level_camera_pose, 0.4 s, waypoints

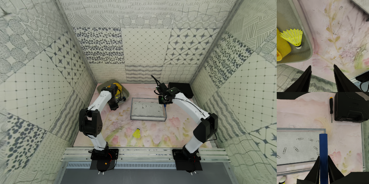R 222 682 460, 16 89 42, 99 -15 -5, 19. L -218 755 447, -9 99 8, 44 11 -89, 54. Camera 872, 0 77 64, 100 0 0
R556671365516589542599485495019 L446689362491599508544511411054

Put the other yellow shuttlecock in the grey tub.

R556671365516589542599485495000 L472686331504598518571510430059
